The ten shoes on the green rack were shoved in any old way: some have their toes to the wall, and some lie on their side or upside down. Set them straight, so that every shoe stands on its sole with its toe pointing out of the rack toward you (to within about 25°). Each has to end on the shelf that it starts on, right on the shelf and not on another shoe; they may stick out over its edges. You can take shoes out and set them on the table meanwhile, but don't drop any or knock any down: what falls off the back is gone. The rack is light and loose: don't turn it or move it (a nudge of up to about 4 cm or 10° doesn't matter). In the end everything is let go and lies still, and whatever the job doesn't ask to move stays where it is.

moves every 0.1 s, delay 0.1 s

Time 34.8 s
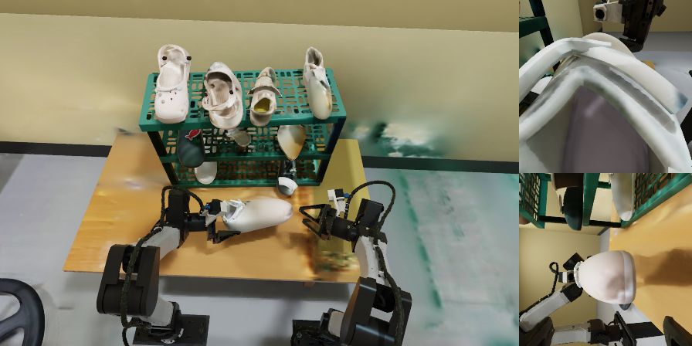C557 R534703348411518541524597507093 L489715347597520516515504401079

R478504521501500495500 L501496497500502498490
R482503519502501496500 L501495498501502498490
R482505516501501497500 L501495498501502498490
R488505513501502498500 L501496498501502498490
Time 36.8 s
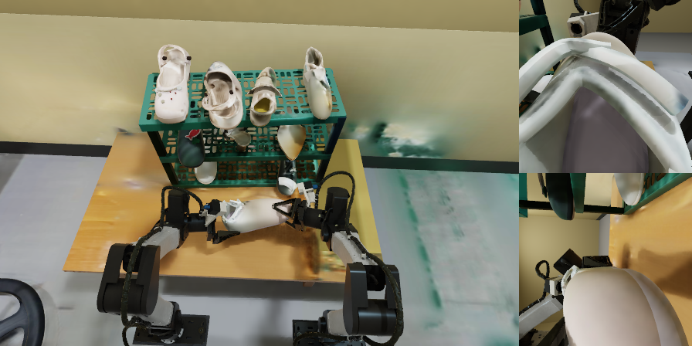C557 R516707353407520531523597506065 L488715347597520516516503401079

R502502508503504497490 L501496500
R502502508503504496490 L501496500
R502503508503504496490 L502497500
R502503508503504496490 L502497500
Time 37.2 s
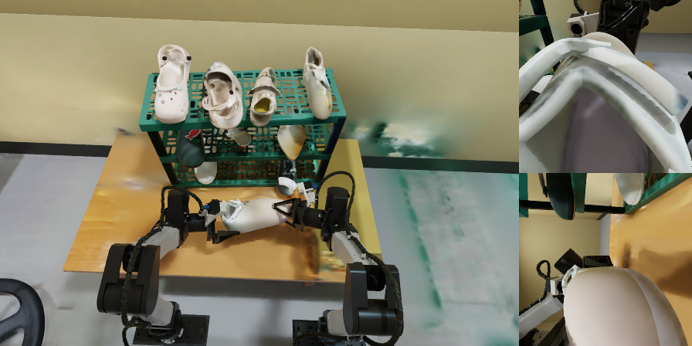C557 R516707353407520530522597506065 L488715347597519516516503401079

R502503507503504496490 L501497500
R502503507503504496490 L501497500
R502503507503503496490 L501497500
R502503507503503496490 L501497500
R502503507503504496490 L501497500502501500515
R502503507503504496490 L501497500502501500515
R502503507503504496490 L502497500502501500514
R501496507505502498460 L501502500
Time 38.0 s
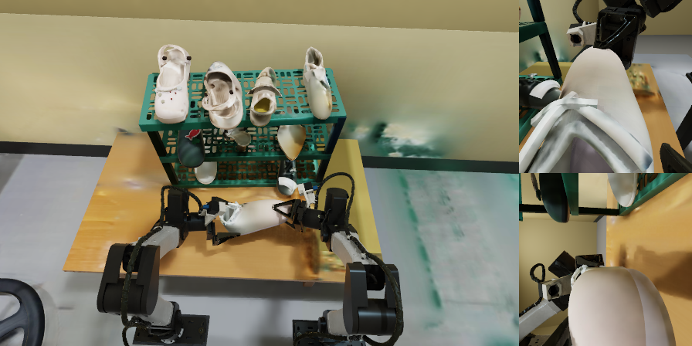C557 R516709353408523532525597502059 L489713347598517514514505401093

R500490507507500499460 L500506500497497503500
R500488506508499500460 L499508500496497504500
R500487506508499500490 L492519497493496507500
R500486506509499501490 L486530493489496510500
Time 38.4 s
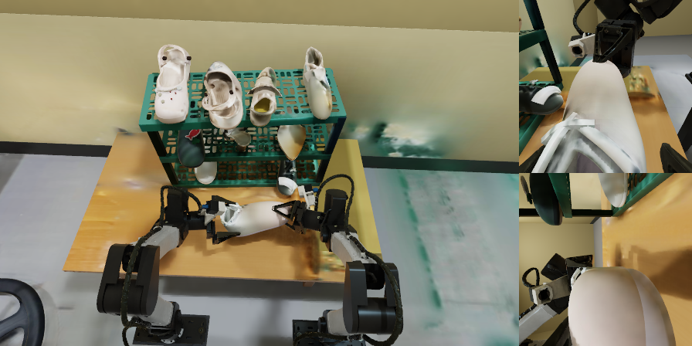C557 R517711353409525533527596499059 L489712347598516513512508401093

R500485507509499501490 L479532488487496511500
R499485507509499501490 L474532485485496511500
R499485507509499501490 L474526482486498509500
R500484507510499501490 L476520478487499507500
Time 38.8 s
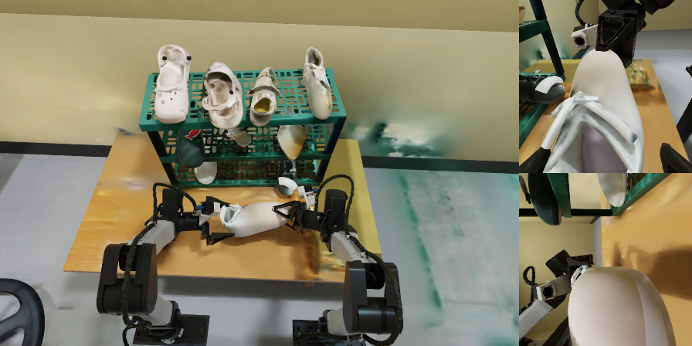C557 R517712353409526533527596499059 L483714347597520515514507401093

R500484507510499501490 L476513478489500507500
R499484507510499501490 L476509477491500506500
R499484507510499501490 L471513486491498508500
R500484507510499501490 L466520491490496509500
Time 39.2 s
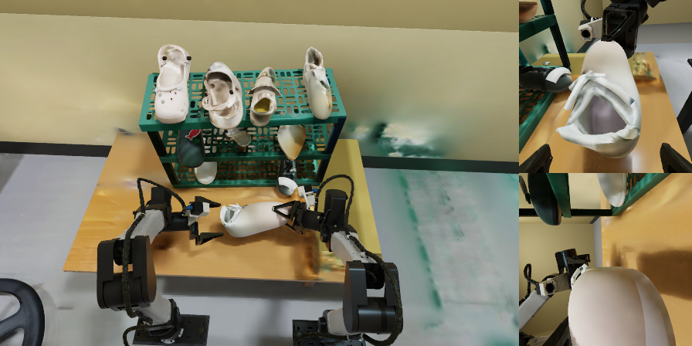C557 R517712353409526533527596499059 L474713348595523518517510402093

R500484507510499501490 L465524496489495510500
R500484507510499501490 L465525500490495510500
R499484507510499501490 L466522503491496509500
R500484507510499501490 L465521506491496508500
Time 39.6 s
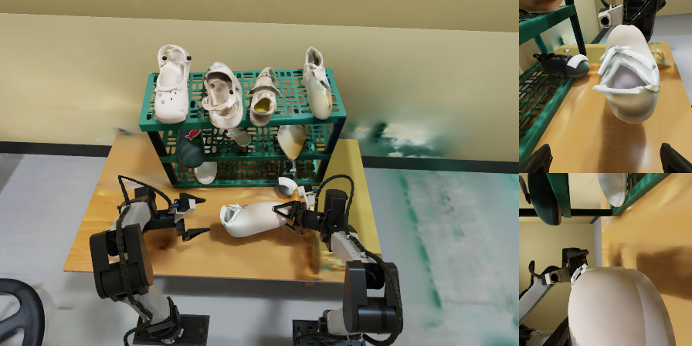C557 R517712353409525533527596499059 L463715353592527527524514404093

R500485506509499501490 L475520500490498507500
R500485513508504500490 L475519499490497506500
R501484519509509499490 L474518500490497505500
R501484520508511499490 L475517500490497504500
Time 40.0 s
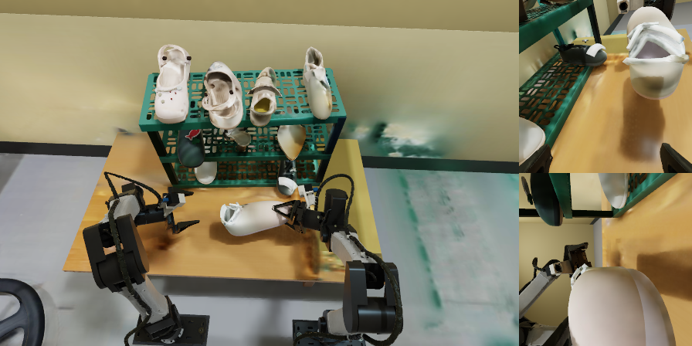C557 R517711354410525534527596500059 L453716360589530534529520406093

R499487523509517498490 L478516499490497503500
R498487526510522498490 L484514496490498501500
R496487529511527499490 L491514493489499501500
R497482533513530500490 L496515489488500500500
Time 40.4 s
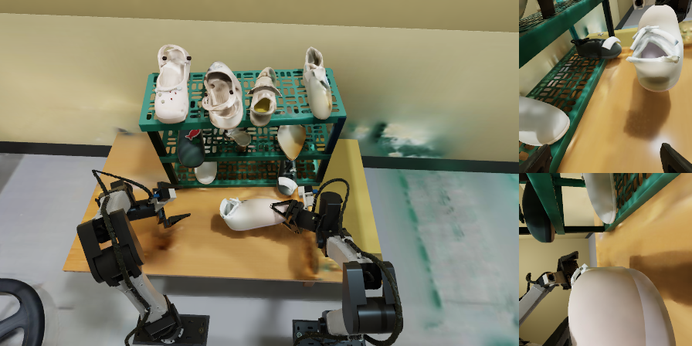C557 R515716357416530545531595494059 L445716365587530540533525409093

R499481535514532501490 L502515486487501500500
R501480535514532502490 L502515486487501500500
R504477532514526503490 L502515486487501499500
R504477529513523504490 L502515486486501499500
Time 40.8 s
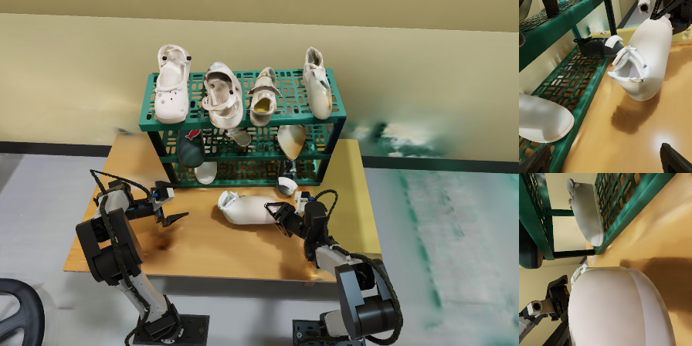C557 R511721360430535562534593487059 L444716366586530541534526410093

R503476527512520504490 L502515486486501499500
R499475523512517505490 L502515486486500499500
R498474521513514505490 L503515485486500499500
R501472520513512505490 L503515485486500499500
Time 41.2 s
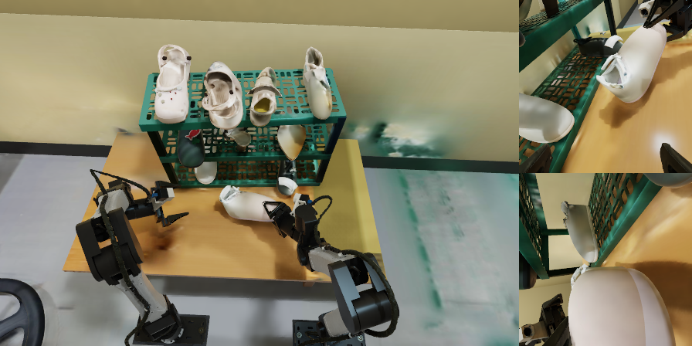C557 R510724363440537571534592482059 L444716366586530541533526409093

R501471519513511505490 L503515485486500499500
R499470518513510506490 L503515485486500499500
R496470517513509506490 L503515485486500499500
R497470516513508506490 L503515485486500499500
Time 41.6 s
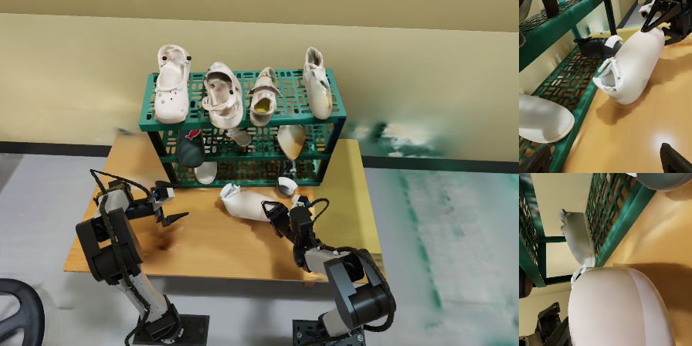C557 R509725364444537574534592479059 L444716366586530541533526410093

R499467516513507506490 L503515485486500499500
R501465516514506506490 L503515485487500499500
R502465516513505506490 L502512487488501499500
R501465515514505506490 L502508491491501499500
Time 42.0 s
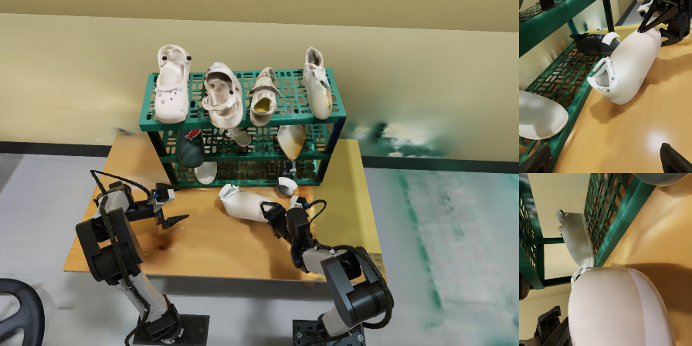C557 R508726364446538575534592479059 L444718364586532539534522408093

R501465515513505506490 L502506494494501499500
R501465515513505506490 L501503496496501500500
R501466515513505506490 L501502497497501500500
R501466515513504506490 L501502497497500500500
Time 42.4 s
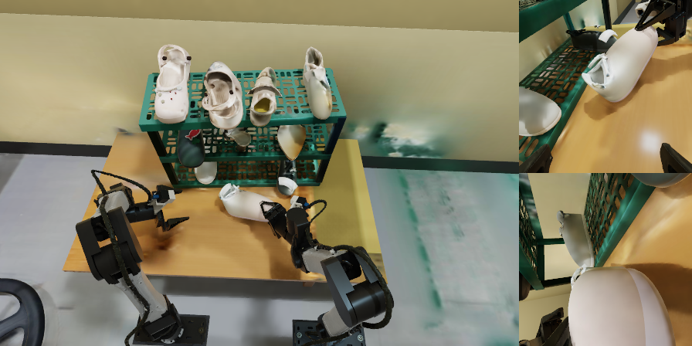C557 R508726364446538575534592478059 L444719363587533538534518407093

R501465515513504506490 L501502497
R500465515513504506490 L501502497
R501466515513505506490 L501502497
R501466515513505506490 L501502497
R501465515513505506490 L501502497
R501466515513504506490 L501502497
R500466515513504506490 L501502497
R500465515514504506490 L501502497
R501465515514505506490 L501501497
R501466515513505506490 L501500497
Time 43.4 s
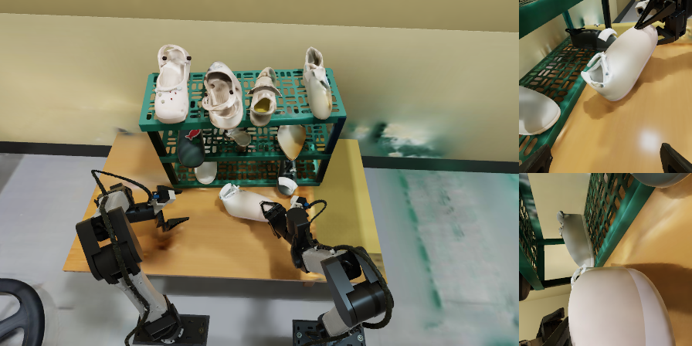C557 R509726364446538575534592478059 L444719363586534537533517407093

R501466515513504506490 L501500498
R501466514513504506490
R500466514513504506490
R501466515513505506490
R501466515513505506490
R501466515513504506490
R500466514513504506490
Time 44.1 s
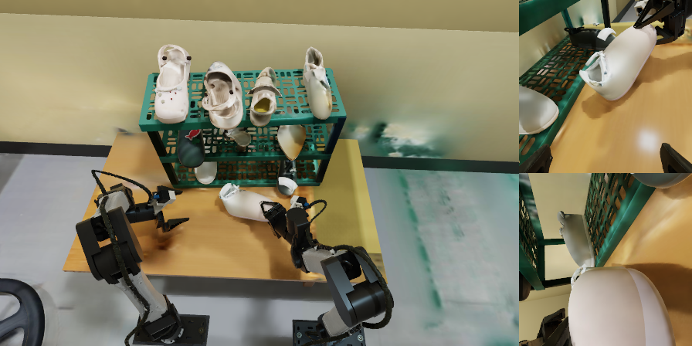C557 R509726364446537575534592479059 L444720362586534537533516407093

R500466514513504506490
R501466515513505506490
R501466515513504506490
R501466514513504506490
R501466514513504506490
R501466515513505506490
R501466515513505506490
R501466515513505506490
R501466514513504506490
R500466514513504506490
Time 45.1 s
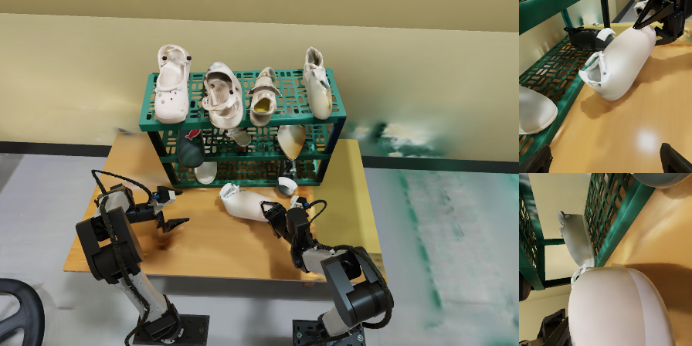C557 R509726365446537576533592479059 L445720362587534537533515407093

R500467513513504506490
R500468513512503505490
R500469512512503505490
R500470512512503505490
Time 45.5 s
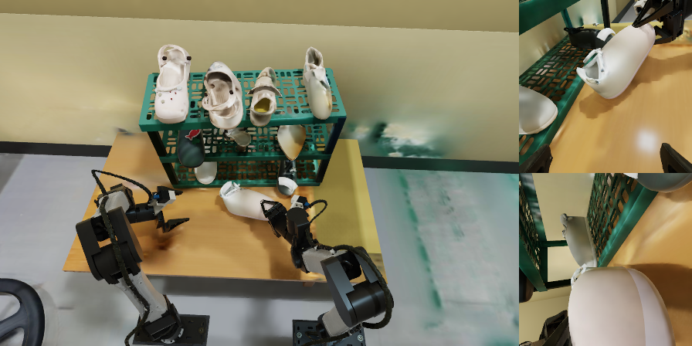C557 R509725365447536577533592479059 L445720362587534537533515407093

R500470512512503505490
R499470512512503505490
R499470512511503505490
R500471511511503505490
R499471511511503505490
R499471511511502505490
R501465512513505507490
R502460513514508508490
R503445510518512512490
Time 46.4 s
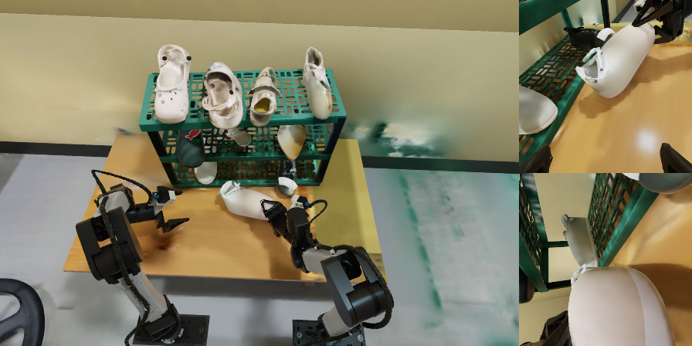C557 R509725365447535577532593480059 L445720362587534537533515407093

R502431506522515515490
R499429513524520518490
R497428524525524521490
R496444529522529521490
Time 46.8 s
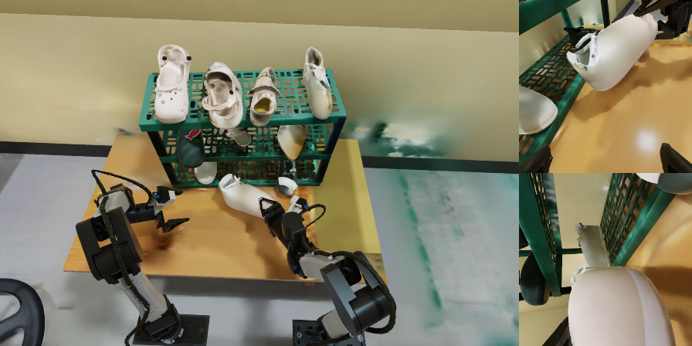C557 R507718365454526585525595484059 L445720362587534537533515407093

R497458530519532520490
R498468528517533519490
R500471526517534518490
R501472527517535517490
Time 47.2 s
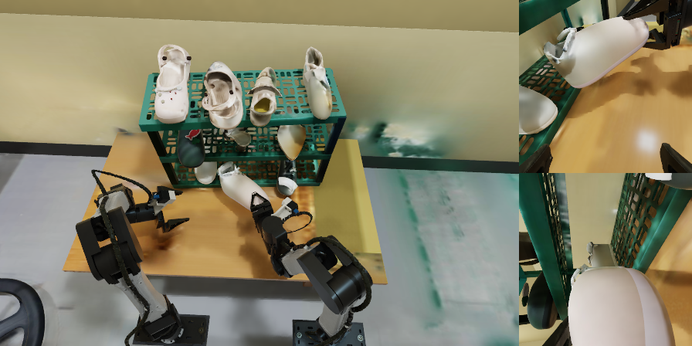C557 R501720371472518594517598486059 L445720362587534537533515407093

R501474527516535516490
R501478528514535513490
R501484528511535510490
R500486530509535508490
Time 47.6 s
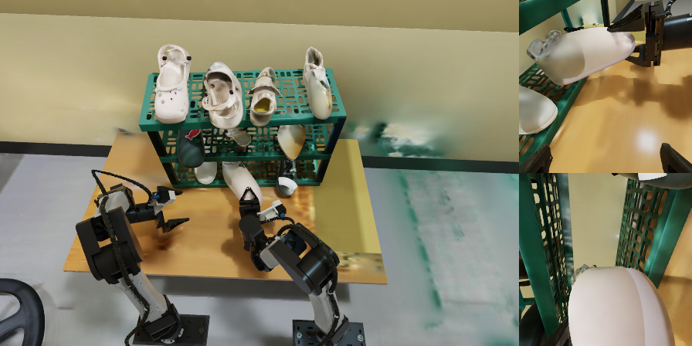C557 R495723378497510599511599490059 L445720362587534537533515407093

R498490530506534505490
R496494531505532505490
R495497531505530505490
R499502525504524504490
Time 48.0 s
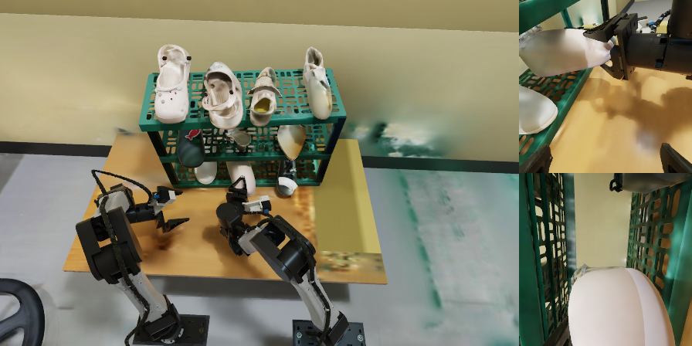C557 R490722390523505597506600493059 L445720362587534537533515407093

R502506518503520503490
R507507509502515503490
R508505506503512503490
R508500502503509504490
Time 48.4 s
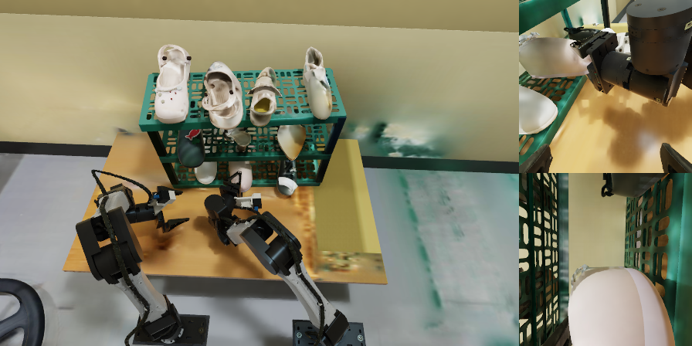C557 R487727396536505593505600493059 L445720362587534537533515407093

R508495502504507504490
R507504501501505500490
R508515501497504496490
R507513501497504496530
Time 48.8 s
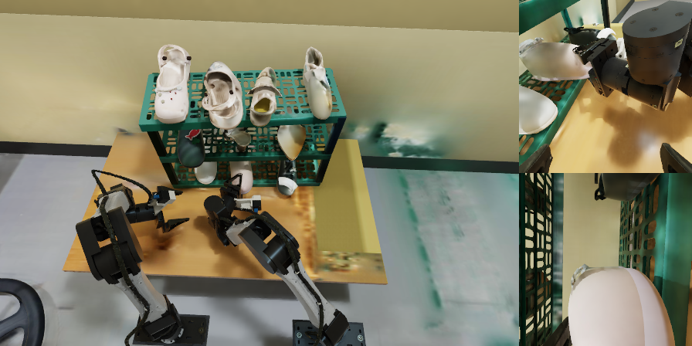C557 R488731396538505592506599492059 L445720362587534537533515407093

R506509501498504496530
R506509501497503496524
R506507501498503496500
R506503501498503497500
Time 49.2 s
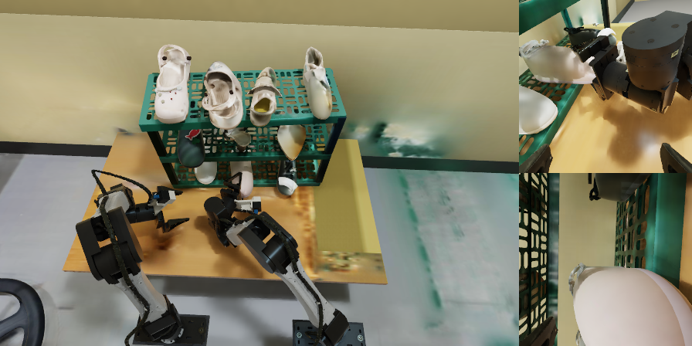C557 R488733396538506592507599491088 L445720362587534537533515407093

R505503500499503497500
R505503500498503497500
R505503500499503497500
R507503500499504497500
R508503500499505498500
R507502490498506497500
R506502480498507496500
R502499468498506496500
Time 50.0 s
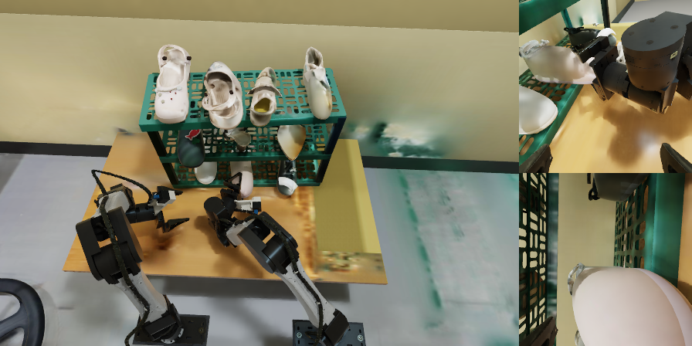C557 R488733395539506592507599490088 L445720362587534537533515407093

R495494458498504496500
R491491455498502496500
R495478454498499496500
R503466455497496497500
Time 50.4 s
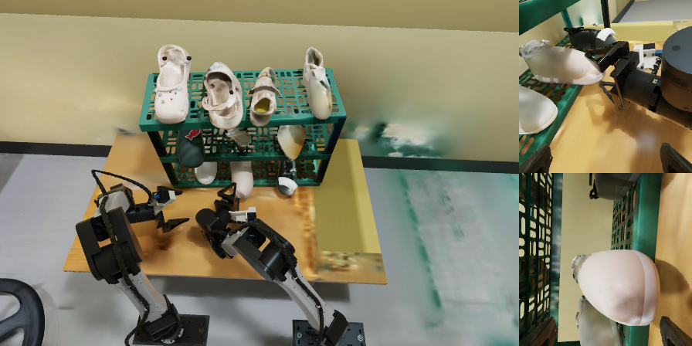C557 R483733383536507593509599489088 L445720362587534537533515407093

R521452469496494498500
R533443484496492501500
R544447499495491501492
R552457509493491499492
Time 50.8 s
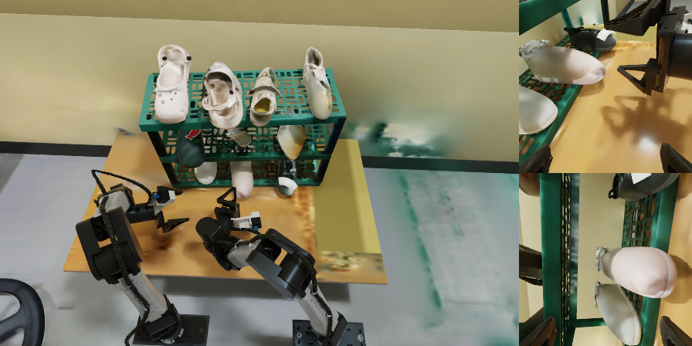C557 R486717373527509596508599488087 L445720362587534537533515407093

R555467513492490497500
R553473513491488495500
R551472511493487496500
R551469510494488498500
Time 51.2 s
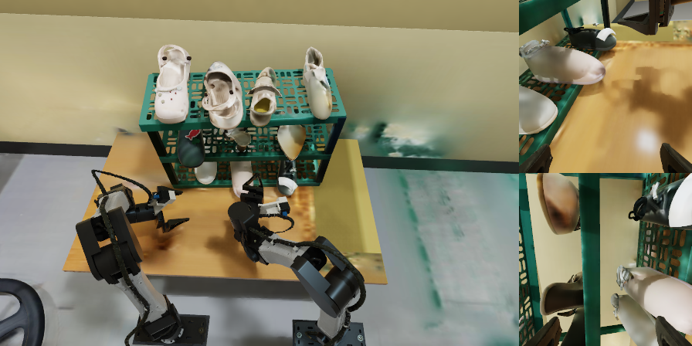C557 R505702376518513597504599486081 L445720362587534537533515407093

R548469508497490499500
R545472506498492500500
R534481503498494499500
R526488501498496499500
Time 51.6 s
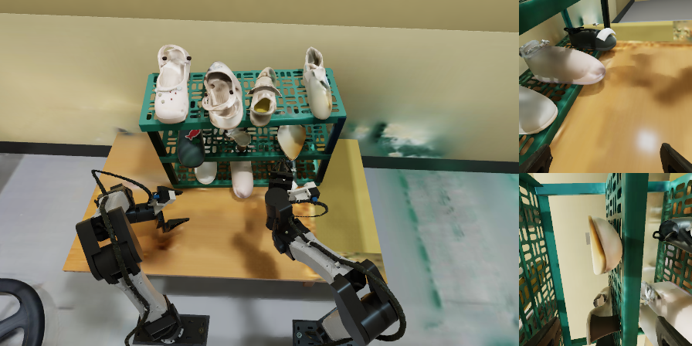C557 R522687380511511599499599489081 L445720362587534537533515407093

R514498499497497497500
R507504498497498497500
R505506498497500496500
R506506498497501496500
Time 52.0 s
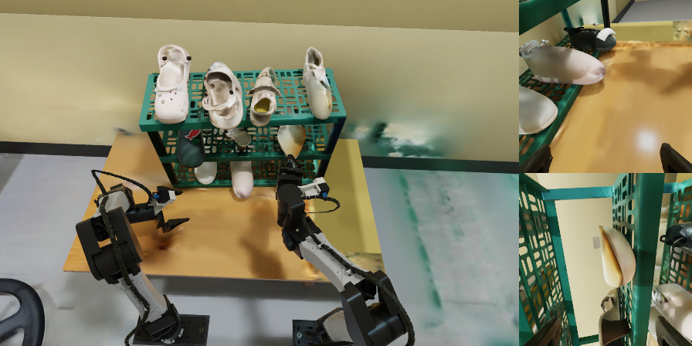C557 R526684380507511599498599489081 L445720362587534537533515407093

R507505498498502496500
R508505498498502497500
R508505498498502497500
R508505498498502497500
R508504498498502497500
R508505498498502497500
R509504498498503497500
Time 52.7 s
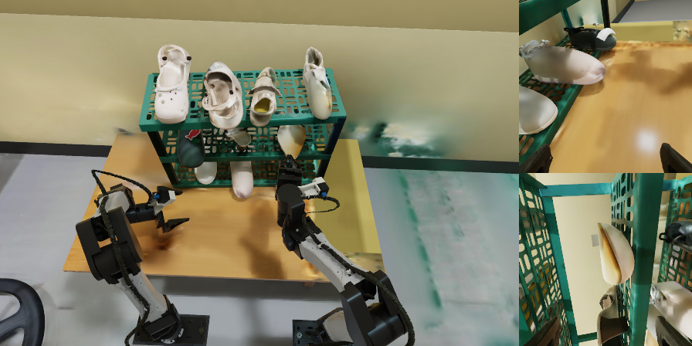C557 R525685380506512599499599488081 L445720362587534537533515407093

R509504498498503497500
R509504498498503497500
R509504498498503497500
R508504498498503497500
R508504498498502497500
R508504498498502497500
R508504498498502497500
R509504498499503497500
R509503498499503497500
R508502498499502497500
R508500498499502498500
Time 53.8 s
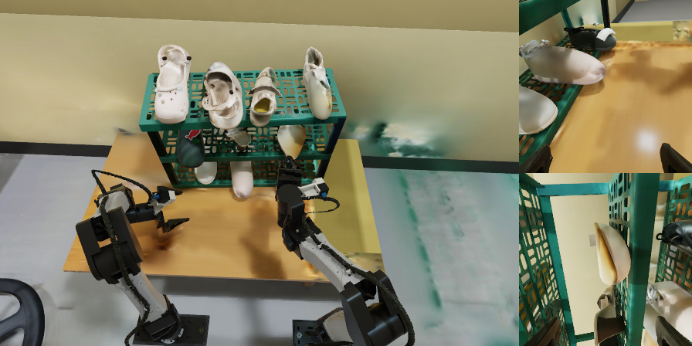C557 R525686380506513599499599487081 L445720362587534537533515407093

R507500498499502498500
R507501498499502498500
R506501499499502498500
R506501499500502498500
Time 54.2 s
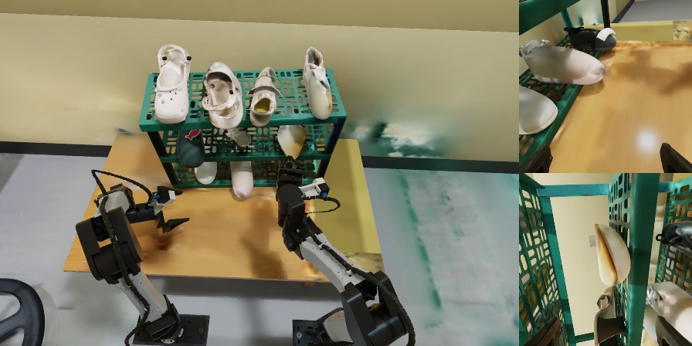C557 R526686380506513599500599487081 L445720362587534537533515407093

R506501499500502498500
R506500499
R506500499
R506500499
R506500499
R506498508504502499500
R507496517507502500500
R508501530507503499500
R508508539504503498500
R504502532504502499500
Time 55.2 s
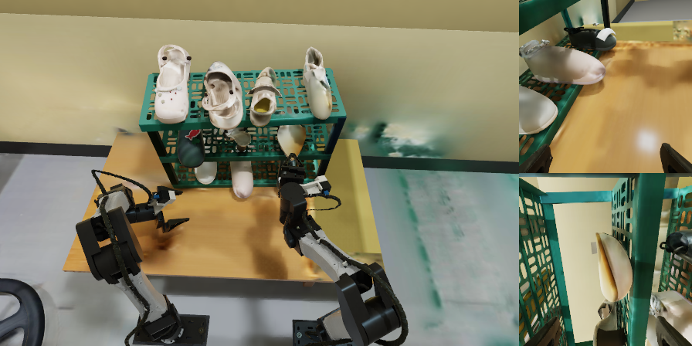C557 R529688385509510599501599490081 L445720362587534537533515407093

R502492528505500500500
R501487525505500501500
R501489526504500501500
R501495524
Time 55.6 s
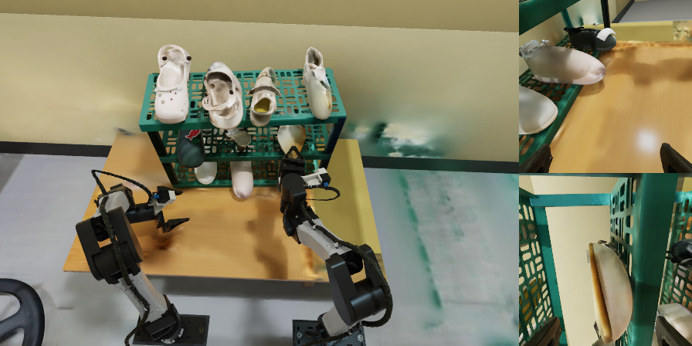C557 R530689393510509599501600491081 L445720362587534537533515407093

R501499518
R501499514
R501497510502501499460
R500495508502501499460
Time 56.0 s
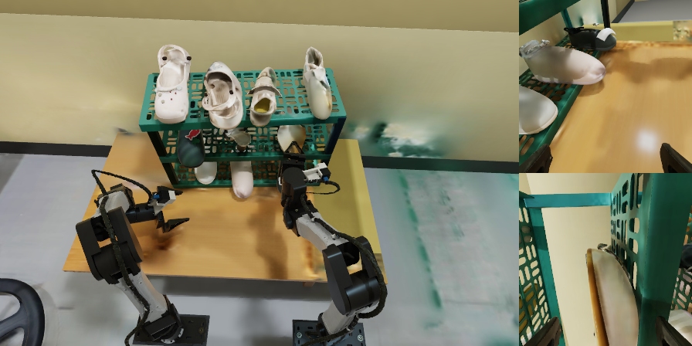C557 R531690397510509599501600491071 L445720362587534537533515407093

R500495506502501500460
R500493506503501500460
R501490506504501501465
R500489505504501501466
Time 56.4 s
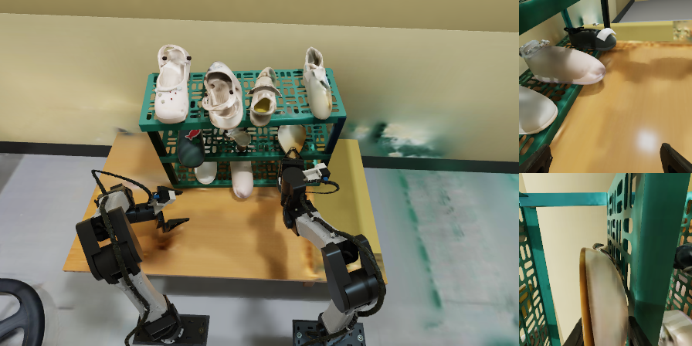C557 R530691398510510599502599490035 L445720362587534537533515407093

R500489505504501501466
R501474505507501499490
R502459504510501497490
R502453504512500497490
R504444502513502491490
R507435499515504486490
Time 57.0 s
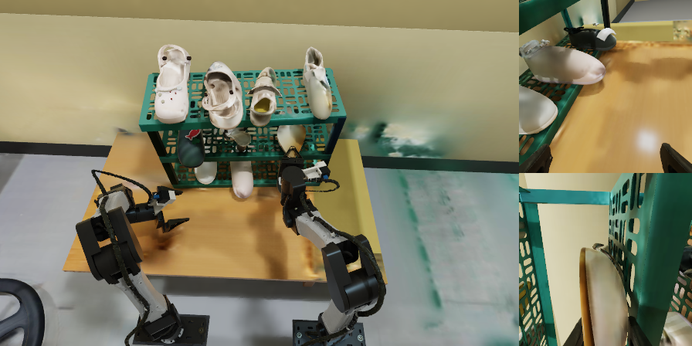C557 R530691398510510599507599489035 L445720362587534537533515407093

R509429497517505482490
R511427495519507480490
R511431495519508479490
R511435495519508478490
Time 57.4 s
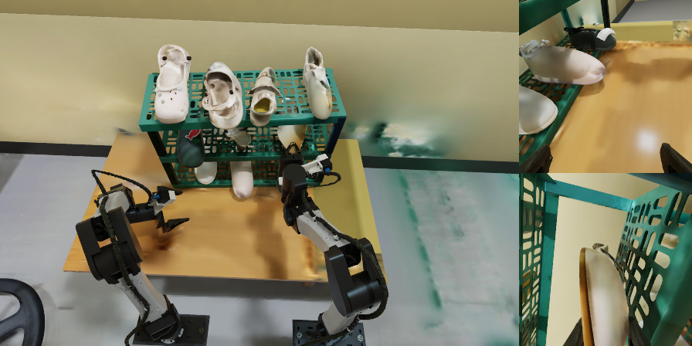C557 R531685398512505599528596491035 L445720362587534537533515407093

R510439495518507478490
R508441494517507477490
R507446494516506477490
R507449493515506477490
